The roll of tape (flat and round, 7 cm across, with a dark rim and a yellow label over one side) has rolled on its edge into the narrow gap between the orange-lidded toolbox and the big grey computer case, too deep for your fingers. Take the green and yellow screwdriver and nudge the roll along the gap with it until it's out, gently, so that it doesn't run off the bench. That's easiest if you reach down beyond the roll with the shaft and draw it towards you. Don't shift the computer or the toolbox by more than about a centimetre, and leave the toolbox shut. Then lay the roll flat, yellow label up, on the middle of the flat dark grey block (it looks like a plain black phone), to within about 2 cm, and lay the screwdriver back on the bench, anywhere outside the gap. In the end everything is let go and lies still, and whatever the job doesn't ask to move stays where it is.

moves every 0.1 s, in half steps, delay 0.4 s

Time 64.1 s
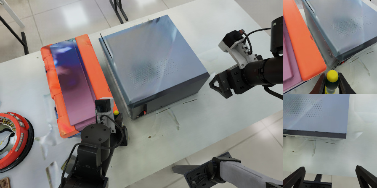C565 R561606313478589539588501548090 L478620289513557581599485495023

L448482443466506496490
R488508489502496501500 L444488443464508495490
R474516476504492504500 L448508443460512495490
R464520469506488505500 L452530444454512493490
R448520460512484508500 L457544447453514492490
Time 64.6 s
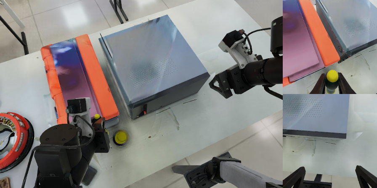C565 R561606313478589539588501548090 L465611281508565575599485502023

R435522460514480512500 L459542448455514491490
R428530457513480513500 L457538452459514493490
R426530460514480516500 L455536452460512491490
R424530464514482516500 L455534452462512492490
R425530467515482519500 L455536452461510489490
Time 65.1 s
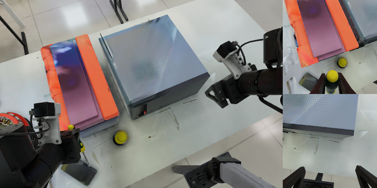C565 R556611306474589538584502554090 L450613273506581559599486509023

R423530470515484519500 L455538452461510489490
R423530475515484519500 L454538454460510491490
R422530477515484519500 L451540455460508491490
R424532482516488517500 L451544455459506493490
R425532485516490517500 L450548457456504494490
